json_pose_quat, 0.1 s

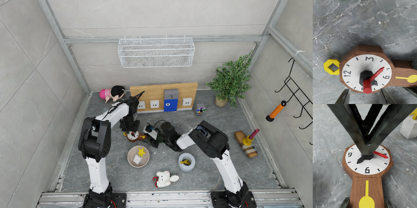R 331 128 16, 24 90 -37, 97 -26 0, 36. L 347 203 56, -3 1 -100, -17 -99 0, 39. Camera -132 49 879, 65 0 -76, -1 -100 -1
{"right": {"position": [0.331, 0.128, 0.016], "rotation": [0.342, -0.655, -0.505, -0.446], "gripper": 0.036}, "left": {"position": [0.347, 0.203, 0.056], "rotation": [0.002, -0.996, 0.083, 0.015], "gripper": 0.039}}

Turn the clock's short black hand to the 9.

{"right": {"gripper": 0.026}, "left": {"position": [0.353, 0.199, 0.042], "rotation": [0.000, -0.996, 0.084, 0.003]}}
